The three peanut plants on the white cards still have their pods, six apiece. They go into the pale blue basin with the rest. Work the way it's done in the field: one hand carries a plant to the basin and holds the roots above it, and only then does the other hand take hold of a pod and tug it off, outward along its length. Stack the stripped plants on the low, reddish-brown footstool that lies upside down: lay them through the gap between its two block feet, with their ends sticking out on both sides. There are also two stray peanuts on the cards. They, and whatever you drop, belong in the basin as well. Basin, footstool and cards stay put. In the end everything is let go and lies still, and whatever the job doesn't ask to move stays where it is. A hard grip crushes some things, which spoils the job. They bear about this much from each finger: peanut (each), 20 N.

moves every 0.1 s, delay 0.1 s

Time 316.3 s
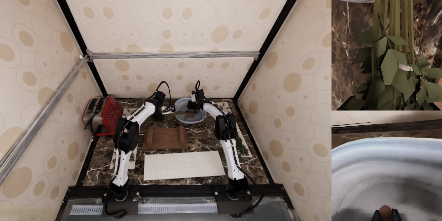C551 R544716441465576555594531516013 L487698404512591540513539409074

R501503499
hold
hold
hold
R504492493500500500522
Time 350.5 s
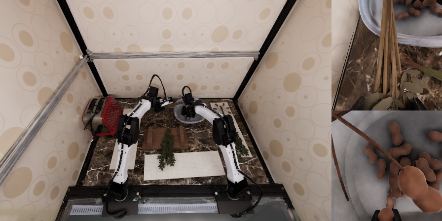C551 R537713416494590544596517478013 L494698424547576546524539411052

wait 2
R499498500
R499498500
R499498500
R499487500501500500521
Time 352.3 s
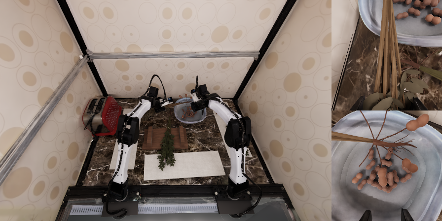C551 R550692417485585550592493539034 L494698423547576546524539411052

R485535526501495501500
R487524522502497502500
R489511519503498503500
R492497512504498503500
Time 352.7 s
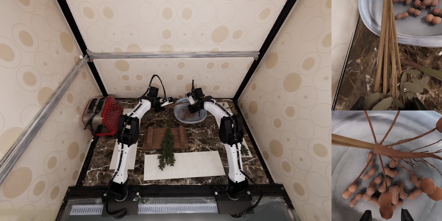C551 R547705423485587547590493543034 L494698423547576546524539411052

R493491510505498503500
R495492506504498503500
R495494504503499503500
R496495503502499503500
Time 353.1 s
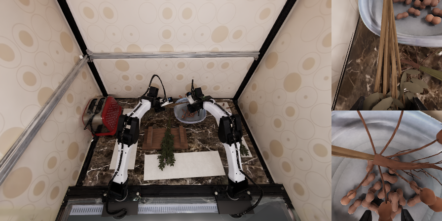C551 R546705425484586549590492544034 L494698423547576546524539411052

R496495502502499502500
R497496502
R498497501
R499498500
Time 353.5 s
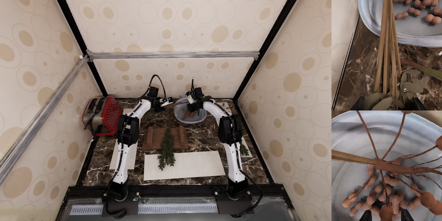C551 R545704425482585550590493544034 L494698423547576545524539411052

R499498499
hold
hold
hold
R501499499
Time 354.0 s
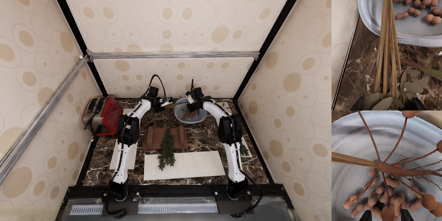C551 R545704426482585550589493544034 L494698423547576545524539411052

R501498500
R501497500
R501497500
R501497500
R501497500
R501497500
R501497500
R501497500
R501497500
R501497500
R501497500
R501498500500500500495
R502499501500500500495
R502501501500500500494
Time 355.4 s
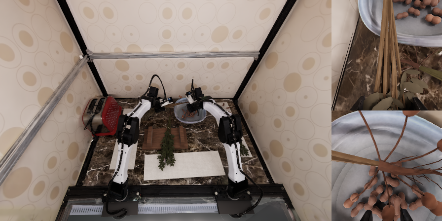C551 R545704425482585550589493544031 L494698423547576545524539411052

R502501502500500500494
R502501502500500500494
R502501502500500500494
R503502502500500500494
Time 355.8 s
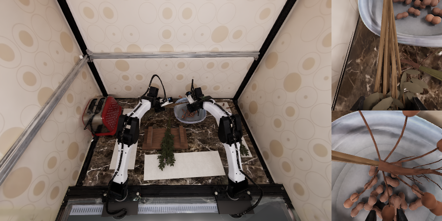C551 R545704425482585550589493544022 L494698423547576545524539411052

R502502502500500500494
R501502501500500500494
R500501501500500500494
R500501501500500500495
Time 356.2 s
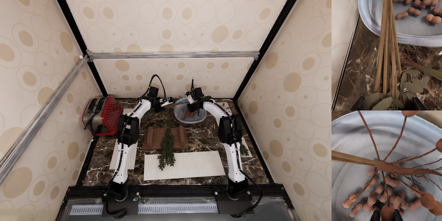C551 R545704425482585550589493544014 L494698423547576545524539411052

hold
R503504495
R507506488
R509508483
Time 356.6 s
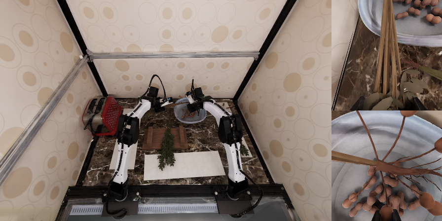C551 R545705425482584550589493545012 L494698423547576545523539411052

R510507480 L500498501
R509506484 L499496504
R508507486 L497495506502497500490
R504512493 L497496505
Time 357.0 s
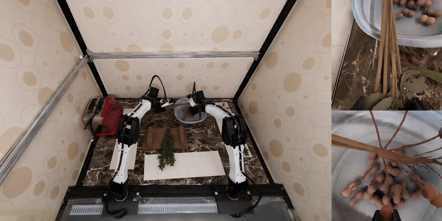C551 R547707420482585550589493545012 L495699423548576544522538410052

R501514501 L497498502
R500514504 L498498500
R500516505 L500498499
R501517502 L501498499
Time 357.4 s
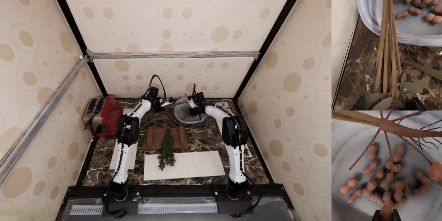C551 R548709419481584551589493545012 L494698424547576546524539411052

R501517500 L501498499
R502517499 L501498499
R502517499 L501498499
R502517498497500500500 L501498499
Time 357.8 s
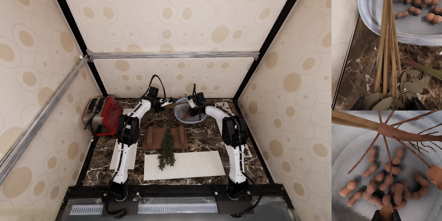C551 R547709420481583552589492545012 L494698424547576546524539411052

R502516498497500500500 L501498499
R502515498497500500500 L501498499
R501511498 L501498499
R500505499
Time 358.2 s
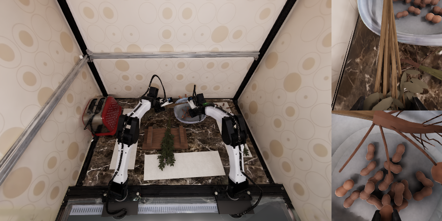C551 R548712420481584550589493545012 L494698423546576545524538411052

L501498500
R499498501 L501498500
R500498501 L501498500
hold
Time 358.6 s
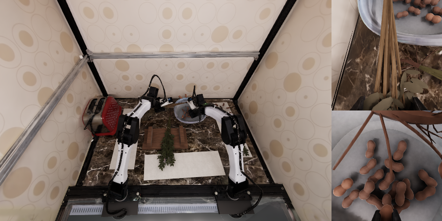C551 R548713419481585550589494545012 L494698423546576545524538411051

R500498501
R500498501
R500498501
R500498501
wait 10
R500488499500501499522
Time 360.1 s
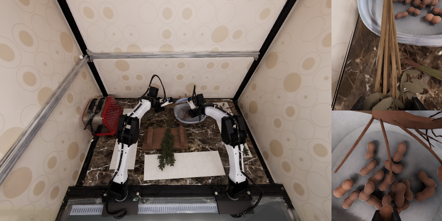C551 R548713420481584550589494545012 L494698423547576545524538411051

R500476499500501499522
R502457494504486494513
R504443488508472489500
R511438488511459484500
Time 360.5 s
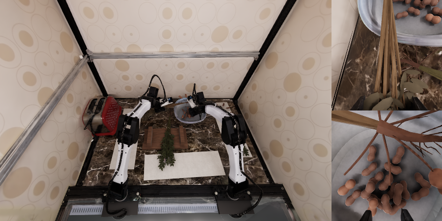C551 R548709419480585549586491550033 L494698423547576545524538411051

R516431495514452482500
R523443510515451482500
R528461516513451482500
R519487513508461486500
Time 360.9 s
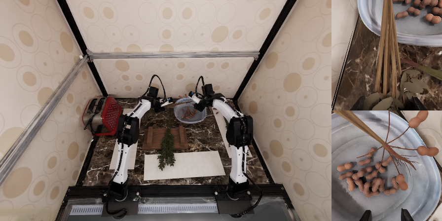C551 R555689423473581551556470577034 L494698423547576545524538411051

R508516507501470489500
R491541501495481493500
R478546504495487496500
R474540509497492499500
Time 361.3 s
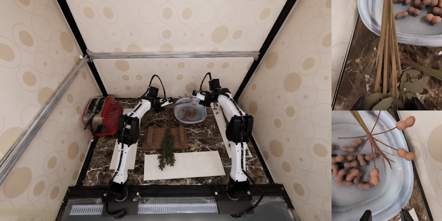C551 R561691429470582549532460586034 L494698423547576545524538411051

R471534514499495500500
R476522514501497501500
R481515511
R488506506
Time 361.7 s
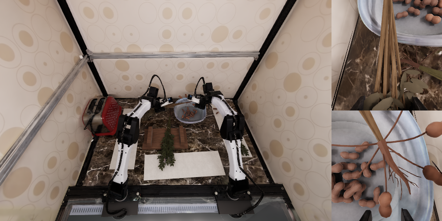C551 R555702433469584545527462589034 L494698423547576545524538411051

R491501504
R492500502
R493502500
R493502500
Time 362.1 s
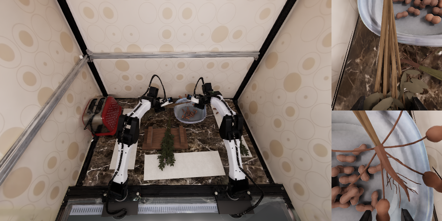C551 R555703434468583546526461588034 L494698423547576545524538411051

R493502500
R493503499
R494503499
R497503499
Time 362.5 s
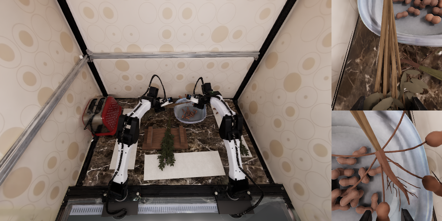C551 R553702434468583546526461588034 L494698423547576545524538411051

R500503499
R501504499
R501504499
R501503499
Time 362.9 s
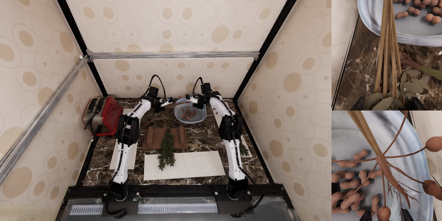C551 R552702434468583546526461588034 L494698423547576545524538411051

R501502499
R501501499
hold
hold
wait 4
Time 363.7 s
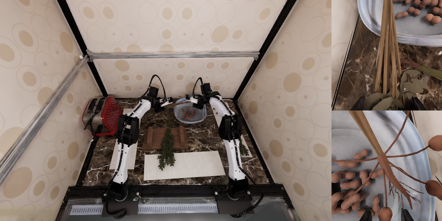C551 R552703434468583546527461588034 L494698423547576545524538411051

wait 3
R502501500500500500495
R502502501500500500495
R502502501500500500494
R501502502501500500494
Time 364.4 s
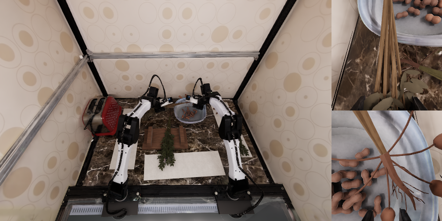C551 R553704434468583545526462589029 L494698423547576545524538411051

R501502502501500500494
R500501502501499500494
R500498502501499500494
R500498503501499500494
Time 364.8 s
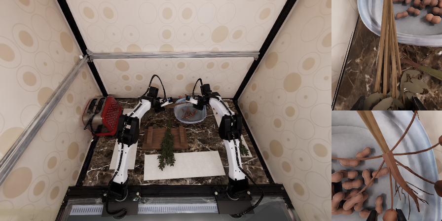C551 R553705433468583545526463589020 L494698423547576545524538411051

R500498502501499500494
R499498502501499500494
R499498501501499500495
hold
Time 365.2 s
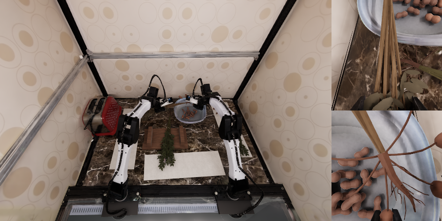C551 R553705434468583545527462589013 L494698423547576545523539411051

R507500499
R514501497
R520502495
R526501493
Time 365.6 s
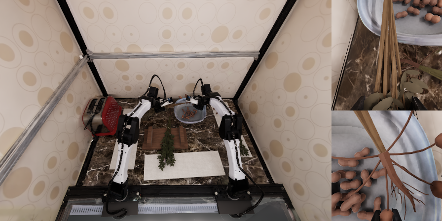C551 R553706434466583545526463589013 L494698423547576545523539411051

R527494494
R526486496502503497500 L496499504
R511492501501505498500 L496499503
R497499504500507498500 L498501501
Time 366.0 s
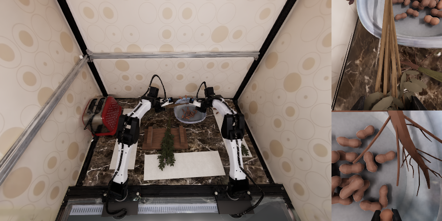C551 R560712432466584542527466590013 L495698423547576545524538411051

R491503505500507498500
R489508506499508499500
R492509504499506499500
R498507502499505499500
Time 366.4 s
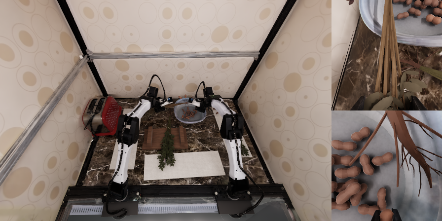C551 R558713433468585543530466589013 L494698424547576545524538411051

R501501502500505499500
R501497503501504499500
R501497502501504499500
R501497502501503499500
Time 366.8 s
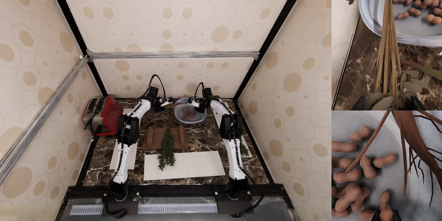C551 R558715433469585542532468589013 L494698424547576545524538411051

R500498502
R499498500
R499498500
R499498499
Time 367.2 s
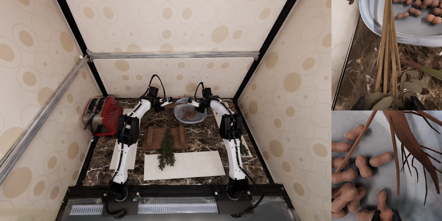C551 R558715434471585543534467588013 L494698424547576545524539411051

R500498499
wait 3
R500498499
R500498500
R500497500
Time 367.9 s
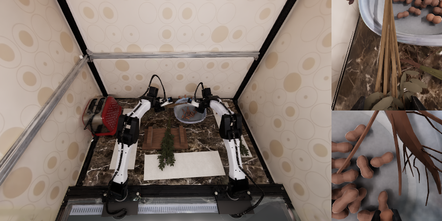C551 R558715434471585543534467588013 L494698424547576545524538411051

R500496500
R500496500
R500496500
R500497500
R500497500
R500496501
R500495501
R500495501
R500485501501500500522
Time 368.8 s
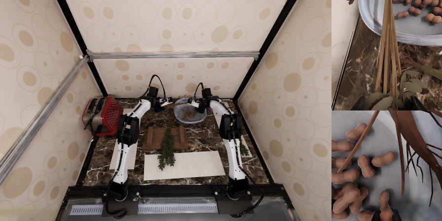C551 R558716433471586543534467588013 L494698424547576545524538411051

R500475501501500500522
R500468500498509504512
R502464499495519509500
R503467495491532515500
